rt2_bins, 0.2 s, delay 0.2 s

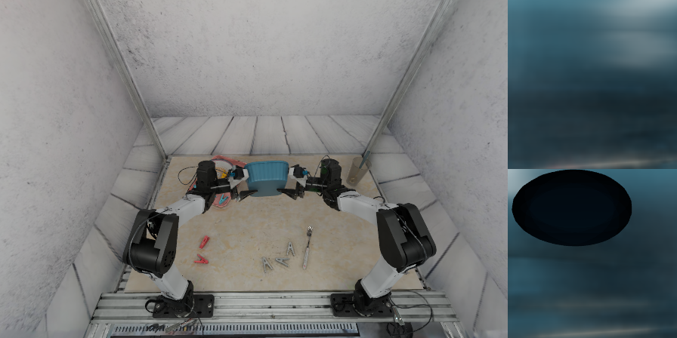R 382 -48 229, 30 94 -17, 91 -23 33, 76. L 375 70 232, 29 -94 -16, -91 -22 -34, 72. Camera -139 59 879, 67 0 -74, 0 -100 -1

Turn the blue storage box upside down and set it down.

0 125 130 123 128 155 128 107 125 130 123 128 156 127 107
